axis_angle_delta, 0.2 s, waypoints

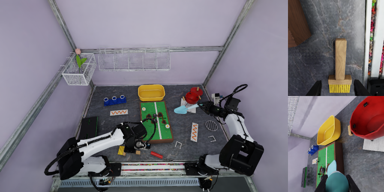R 355 -332 202, 70 57 -43, -1 -60 -80, 23. L 110 130 78, 0 -4 -100, -99 13 -1, 47. Camera -118 54 877, 64 0 -77, -1 -100 -1

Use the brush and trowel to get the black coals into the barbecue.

right position: 0.0 0.0 0.0; rotation: -0.42 -0.70 -0.57 0.9; gripper: 0.0
left position: -0.6 0.5 -0.5; rotation: 0.99 0.13 -0.06 2.1; gripper: 4.8
